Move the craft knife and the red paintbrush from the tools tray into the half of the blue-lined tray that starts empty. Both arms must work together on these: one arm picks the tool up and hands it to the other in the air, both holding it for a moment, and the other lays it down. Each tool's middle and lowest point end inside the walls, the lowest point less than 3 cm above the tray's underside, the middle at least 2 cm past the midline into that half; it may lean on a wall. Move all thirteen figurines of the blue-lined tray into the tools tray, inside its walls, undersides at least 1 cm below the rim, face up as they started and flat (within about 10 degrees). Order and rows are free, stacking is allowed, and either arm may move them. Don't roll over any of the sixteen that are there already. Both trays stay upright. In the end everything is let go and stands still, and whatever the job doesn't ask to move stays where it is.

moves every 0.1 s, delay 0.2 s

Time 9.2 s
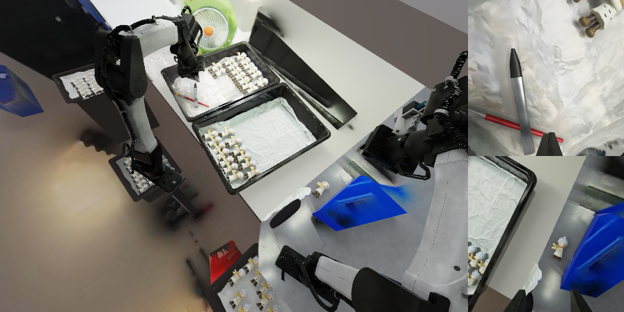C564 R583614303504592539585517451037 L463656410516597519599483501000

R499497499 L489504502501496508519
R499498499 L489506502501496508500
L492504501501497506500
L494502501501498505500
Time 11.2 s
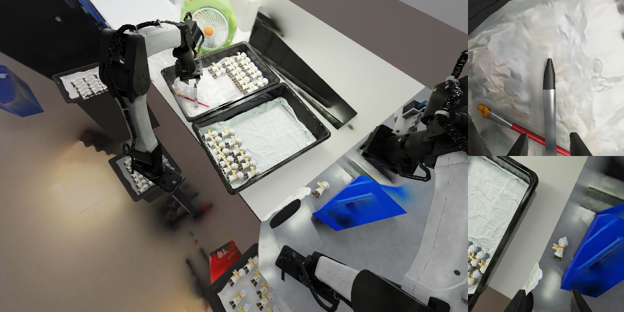C564 R582613303504592540586517452037 L456661413499598521600499508035

L501497500
L500497500
L500497501
L500497501
L500503501
L500510501501499501500
L500518502
L499526502
L499523503
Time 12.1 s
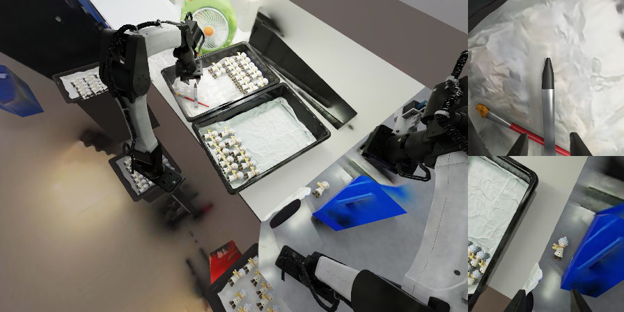C564 R582613303504592540586517452037 L456661412499598521600499508035

L500524505
L500525506
L499528504
L498525502
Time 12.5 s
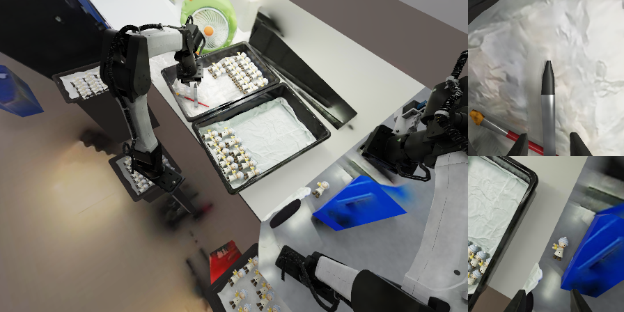C564 R582613303504592540586517452037 L456665413499598522600499509035

L498522502
L498521503
L498522503
L497524502
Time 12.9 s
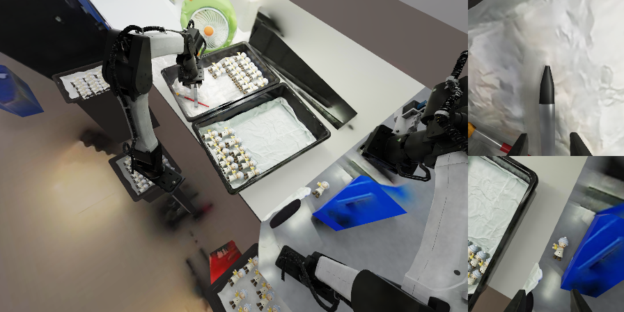C564 R582613303504592540586517452037 L456668414499597522600499509035

L497524501
L497520500
L497517500
L497515500
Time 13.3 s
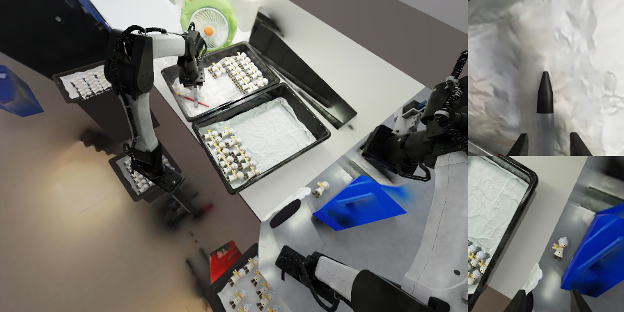C564 R582613303504592540586517452037 L456671415499597522600499509035

L496514499
L496515499
L496515499
L498513498
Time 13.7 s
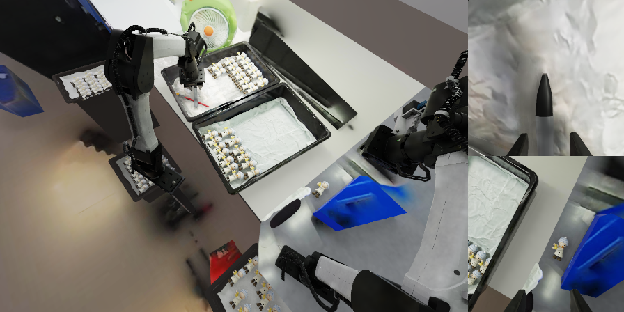C564 R582613303504592540586517452037 L457671415499597523600499509035

L498507499
L499502500
L499502500
L499502500
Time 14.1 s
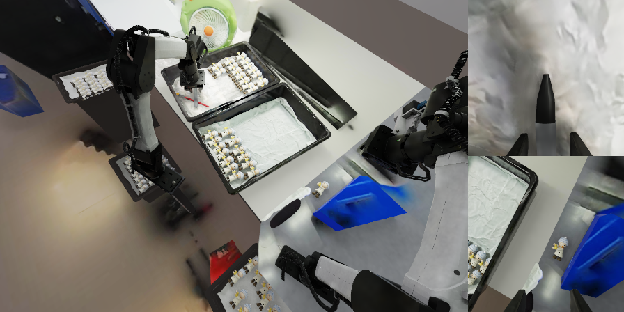C564 R582613303504592540586517452037 L456674414498598521600500509035

L499502500
L499502500
L499502500
L499502500
L499502500
L499502500
hold
L499502500500500500470
L499502500500500500470
L499502499499500500486
L500502498498500499491
L500502498498500499491
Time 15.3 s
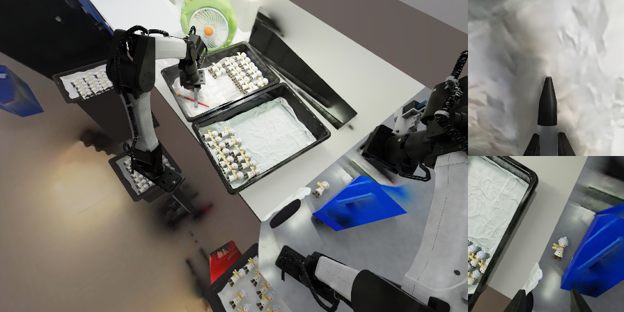C564 R582613303504592540586517452037 L456674415498597522600500509015

L500502498498500499491
L500491498
L500479498
L502464498499502498490
L505450498499503496490
L508452499500503496490
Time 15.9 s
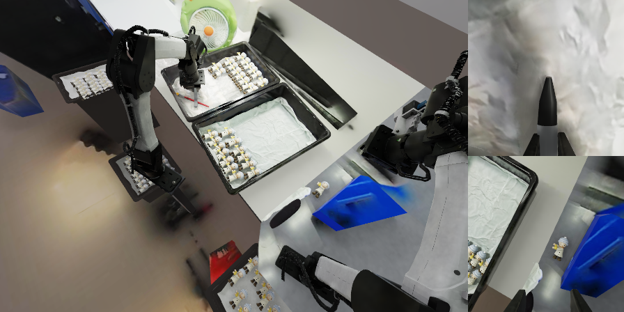C564 R582613303504592540586517452037 L456674415498598521600500509015

L513446494500506492490
L517441489499509488490
L521434487499511485490
R492502507500499503500 L528430485501512483490
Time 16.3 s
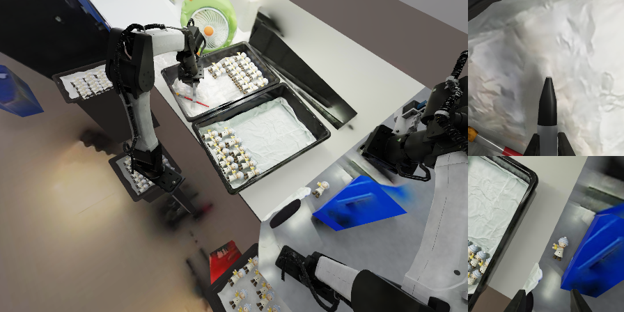C564 R582613303504592540586517452037 L456667415499598518600499507015

R484504513500499505500 L534432479500513481490
R485504513500499505500 L529446479500511485490
R481507519499501509500 L533451476499512484490
R476509524499502512500 L538453474499513482490
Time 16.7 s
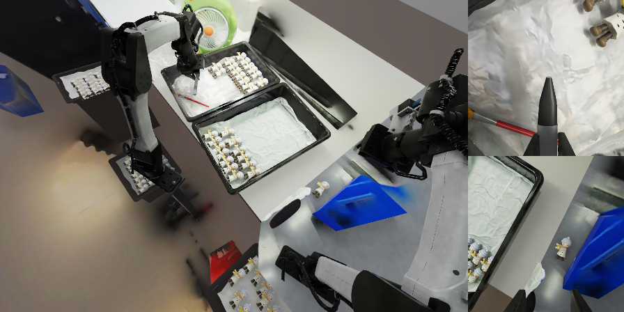C564 R579613304502591540587518455037 L461655413513598516599487500015

R468510531500501515500 L546451471500515480490
R465507533501501516500 L550449470501515478490
R465505534502501517500 L552449469501515478490
R464503534502501517500 L552450469501515478490
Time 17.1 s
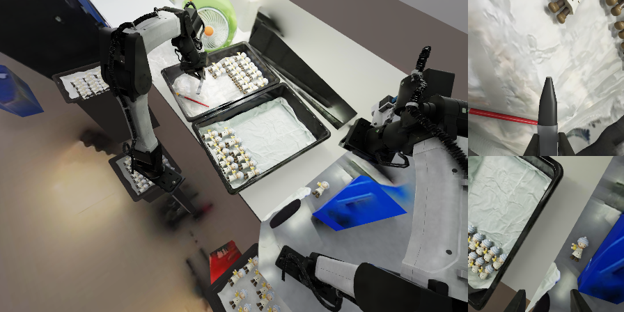C564 R572617310495592538587523456037 L469651408525596509597475492015

R463502535502501517500 L552453469501515478490
R462501535502501517500 L551454469501514477490
R463502535502501518500 L551456468501514477490
R463502535501501518500 L551458468501514476490
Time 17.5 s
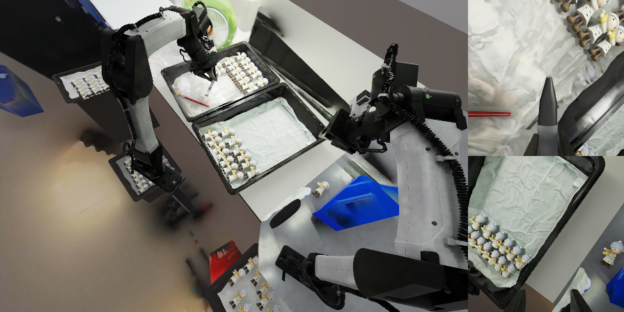C564 R562621319482591537584533458037 L482647401540592502590461482015

R463502535501501518500 L552462468501515475490
R461501535501501518500 L552466468500515475490
R461501534501500518500 L551469469500514476490
R461501534501500518500 L551470470501513477490
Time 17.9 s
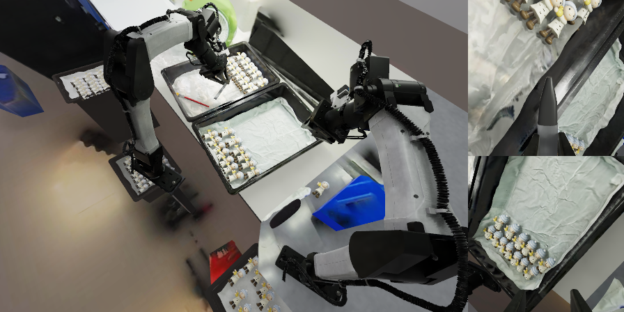C564 R551624328470588537580544459037 L495644393553585493581447474015

R461501535501500518500 L549475469501510479490
R461502535500500518500 L548479468501508481490
R461501535500500518500 L546477466501505485490
R461501535500499518500 L545471466503503486490
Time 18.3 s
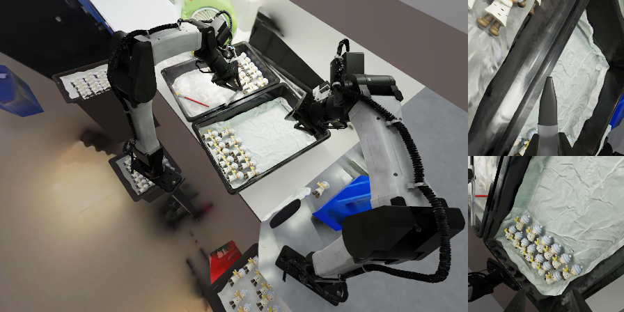C564 R540626337459584536575554461037 L507646386562577484570437467015

R461504533500499518500 L542466469504502487490
R460506532500499518500 L537465473504500488490
R462512530500500515500 L526466484504499490490
R463515528500500511500 L516468492504499491490
